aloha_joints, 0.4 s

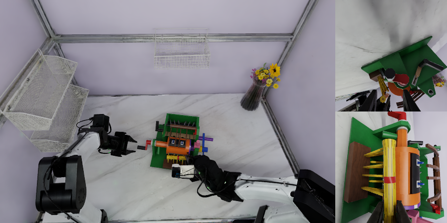R joints 56 79 29 17 23 -56, 259 -40 103, 75 41 -51, 59 -6 81, 16. L joints 2 92 57 -37 41 -75, 327 201 101, 24 -66 -71, 88 -17 45, 37. Camera -116 60 878, 64 -2 -77, -2 -100 0
[0.034, 1.608, 0.991, -0.652, 0.720, -1.311, 0.39, 0.972, 1.377, 0.503, 0.301, 0.406, -0.975, 0.17]

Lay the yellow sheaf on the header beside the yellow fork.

[0.034, 1.608, 0.991, -0.652, 0.720, -1.311, 0.40, 0.973, 1.376, 0.501, 0.342, 0.413, -0.968, 0.00]
